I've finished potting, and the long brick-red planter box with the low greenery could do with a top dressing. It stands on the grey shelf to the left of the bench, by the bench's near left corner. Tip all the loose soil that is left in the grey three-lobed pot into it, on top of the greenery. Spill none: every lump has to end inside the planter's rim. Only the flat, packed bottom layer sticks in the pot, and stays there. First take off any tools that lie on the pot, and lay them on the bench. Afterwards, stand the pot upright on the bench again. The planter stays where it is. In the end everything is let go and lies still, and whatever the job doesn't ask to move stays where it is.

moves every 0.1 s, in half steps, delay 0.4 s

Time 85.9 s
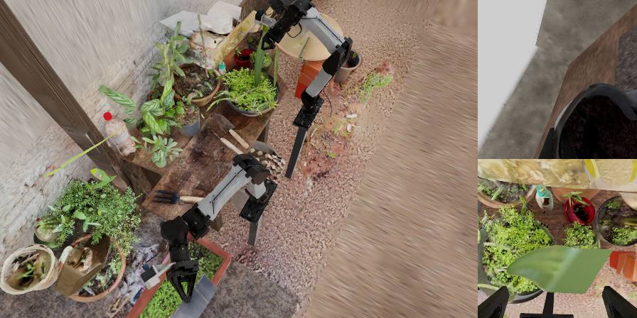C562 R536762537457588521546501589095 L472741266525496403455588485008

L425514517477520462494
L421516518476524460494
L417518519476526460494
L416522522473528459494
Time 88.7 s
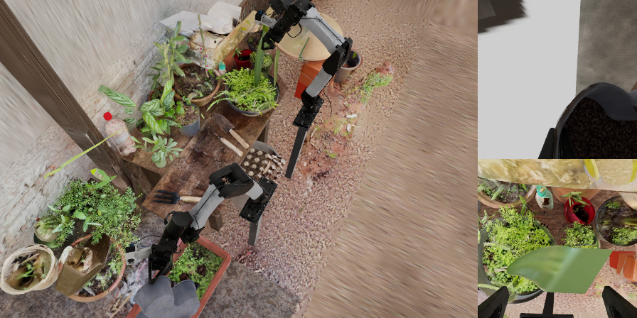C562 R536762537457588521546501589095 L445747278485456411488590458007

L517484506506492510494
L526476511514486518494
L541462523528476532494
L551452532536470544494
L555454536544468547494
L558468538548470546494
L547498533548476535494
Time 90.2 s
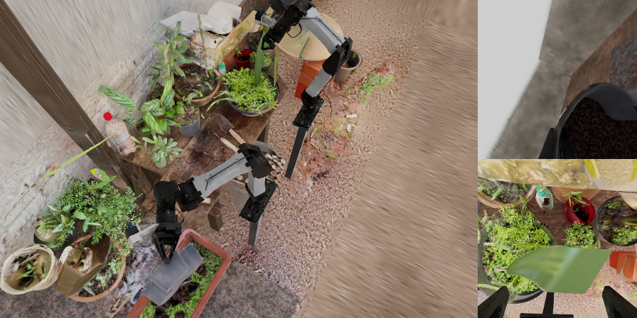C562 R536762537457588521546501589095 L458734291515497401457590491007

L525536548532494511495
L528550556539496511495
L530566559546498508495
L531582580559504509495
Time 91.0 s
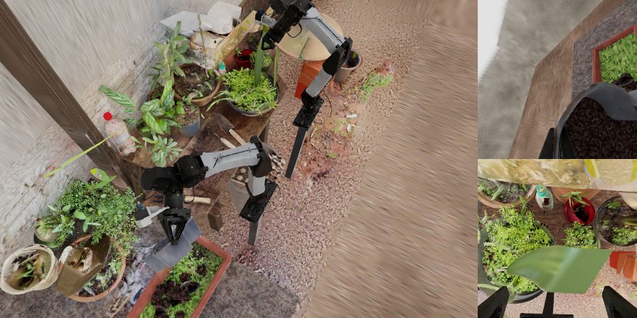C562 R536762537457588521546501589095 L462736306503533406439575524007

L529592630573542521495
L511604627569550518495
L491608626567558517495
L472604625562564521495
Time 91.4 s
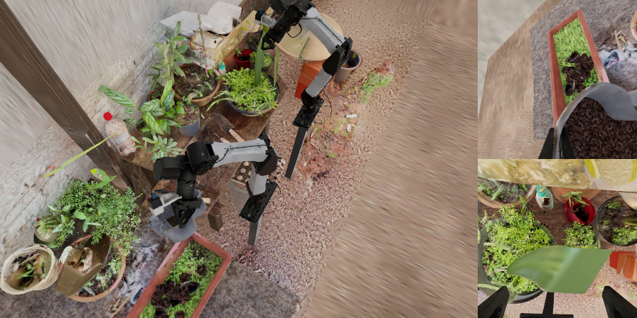C562 R536762537457588521546501589095 L466746324481564425437550559007

L461600625559566524495
L454600630555570526495
L451600637553572526495
L447602639547570520495
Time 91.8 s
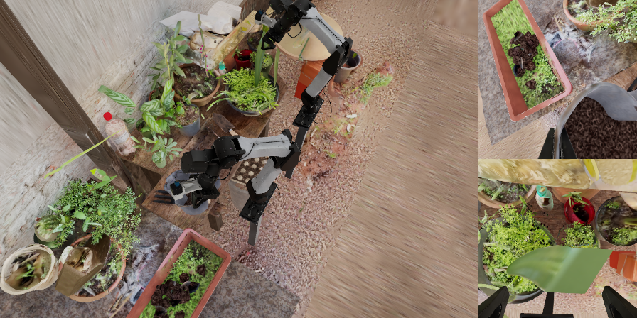C562 R536762537457588521546501589095 L471761345457580459455520587007

L445602640539568517495
L441606639529564512495
L440612631520556507495
L441612613513542506495
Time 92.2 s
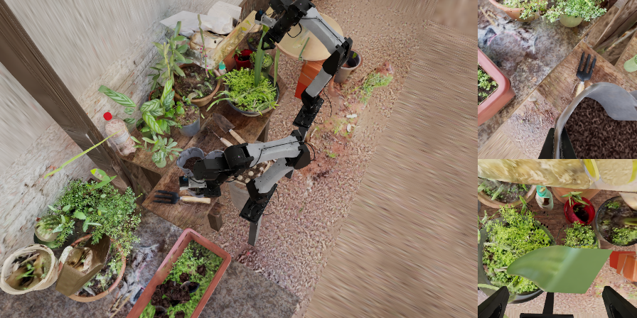C562 R536762537457588521546501589095 L468779364441581497485493599007

L442614598510528505495
L448620576510512503495
L451622562510500503495
L455606539507492502495
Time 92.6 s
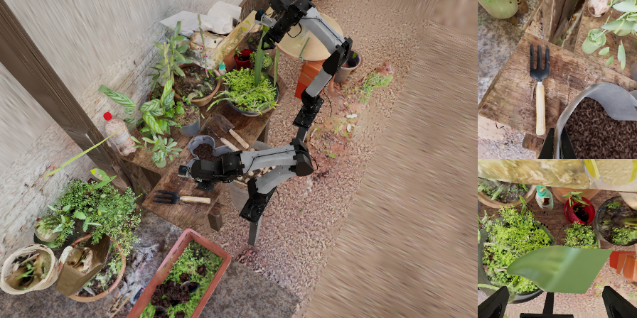C562 R536762537457588521546501589095 L462798385443578524520485597007

L458586525506490504495
L465556509507488506495
L474540504506490504495
L486526501504492500495
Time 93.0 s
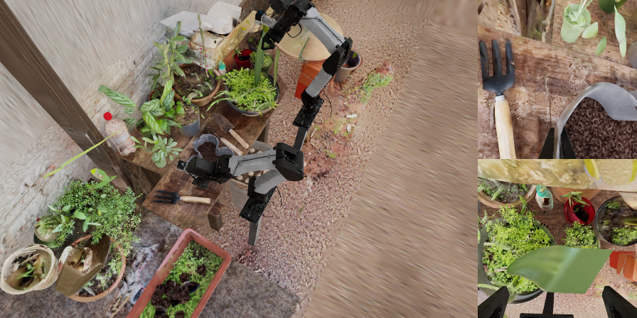C562 R536762537457588521546501589095 L458818397447579532530482594007

L494522500503492497495
L503524501504492494495
L507528502505494490495
L511528500504494488495
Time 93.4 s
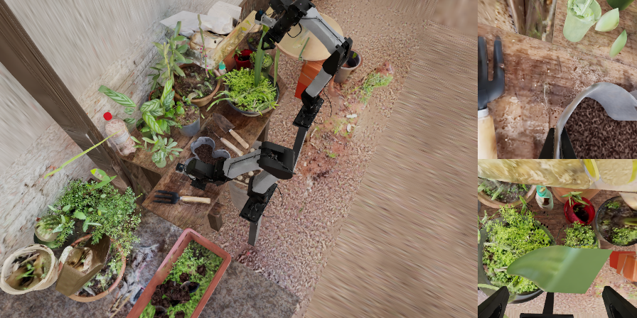C562 R536762537457588521546501589095 L454823398442575531529483594007

L509528501504494488495
L509524501503496490495
L509518501502496493495
L504508500
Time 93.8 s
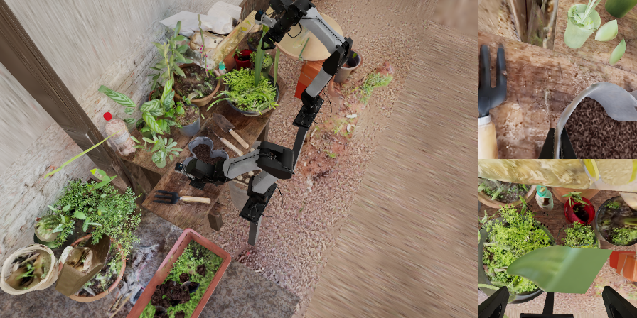C562 R536762537457588521546501589095 L453823398441574531529483594007

L502504499
L502504499
L502504499
L502504499
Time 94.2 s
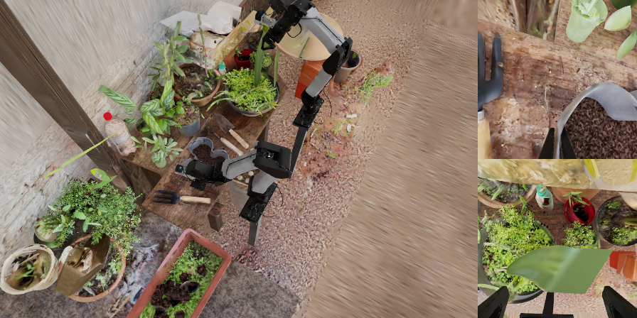C562 R536762537457588521546501589095 L453826398443576531526481595007

L504504499
L504504499
L504504499
L504504499
L504504499
L504504499
L502504499499502498529
L502504499499502498529
L503504497499500498520
L503502497
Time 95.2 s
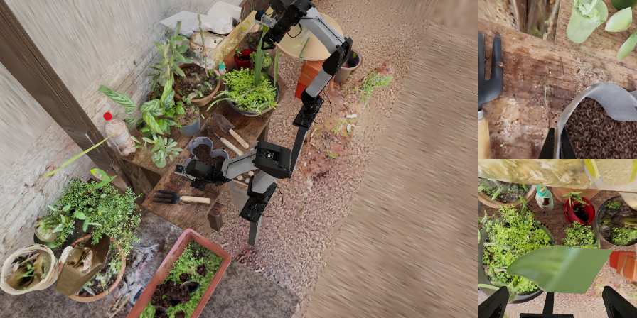C562 R536762537457588521546501589095 L453826398443576531525481595007

L503502497
L503502497
L503482497
L503462497
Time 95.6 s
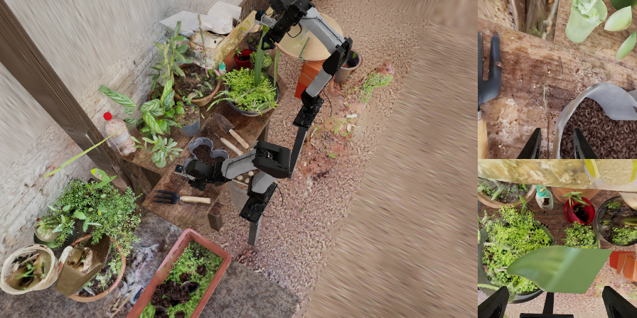C562 R536762537457588521546501589095 L453826398443576532526480595034

L506426493498500501526
L504392488499500503527
L520384473498502501515
L537394458
L550428459497502488500
L552450469497504486500
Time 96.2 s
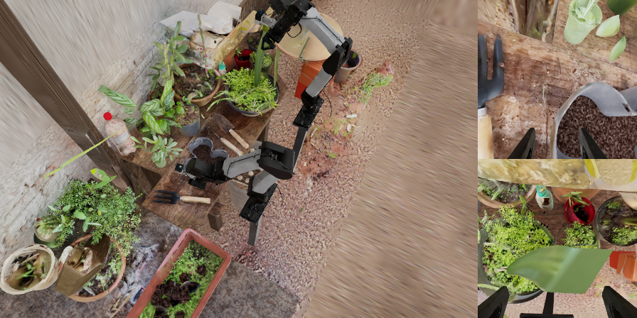C562 R536762537457588521546501589095 L453817398442575532526480594060

L542478486497506486500
L528490495498506490500
L517494500500506494500
L508490499
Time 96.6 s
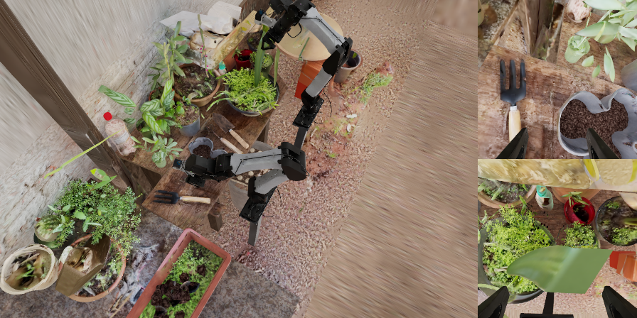C562 R536762537457588521546501589095 L456801392439573530524481595060

L504486499
L501484497
L499486498
L499492498
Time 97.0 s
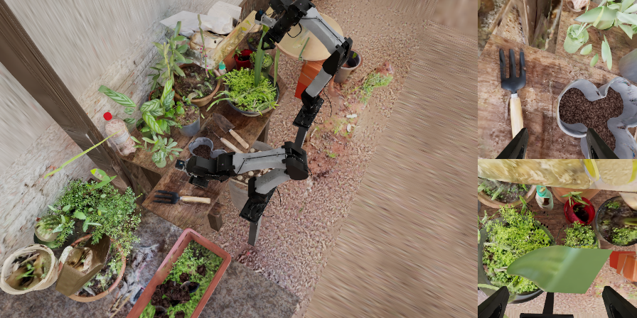C562 R536762537457588521546501589095 L459802391444577531525480595060

L500496500
hold
hold
hold
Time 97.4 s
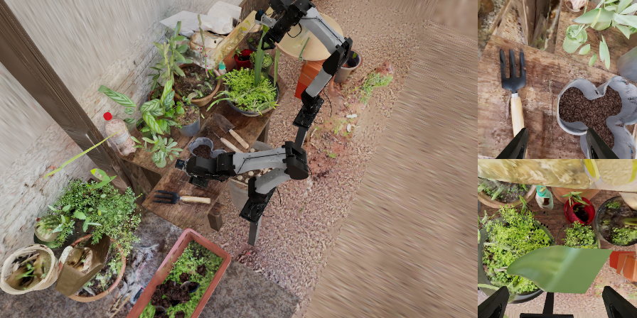C562 R536762537457588521546501589095 L459800391444577532526480594060

hold
hold
hold
hold
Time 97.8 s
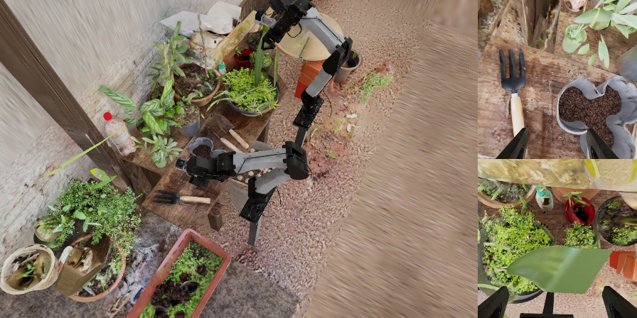C562 R536762537457588521546501589095 L460800391444576532526480594060

hold
hold
hold
hold
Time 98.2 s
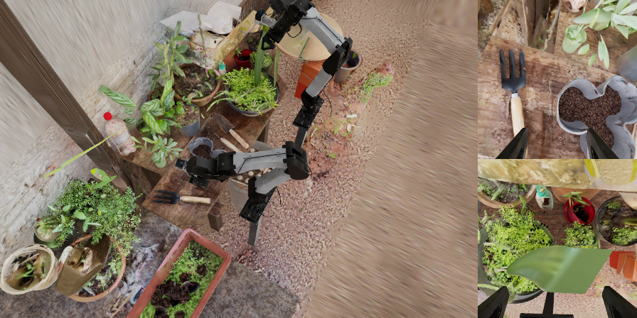C562 R536762537457588521546501589095 L460800391444576532526480594060

hold
hold
hold
hold
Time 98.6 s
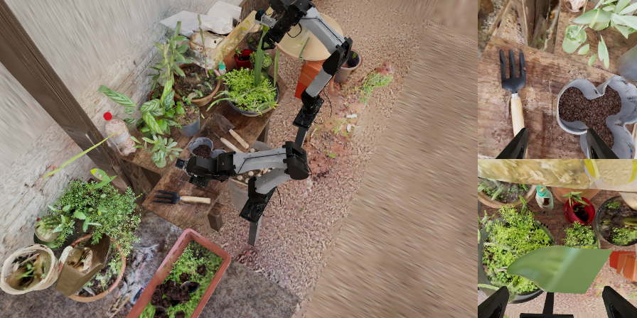C562 R536762537457588521546501589095 L460800391444576532526480594060

hold
hold
hold
hold
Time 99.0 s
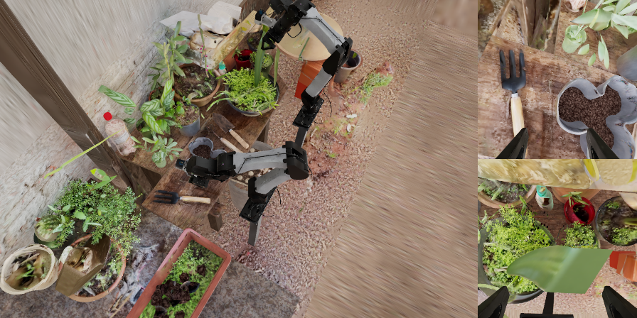C562 R536762537457588521546501589095 L460800391444576532526480594060

done
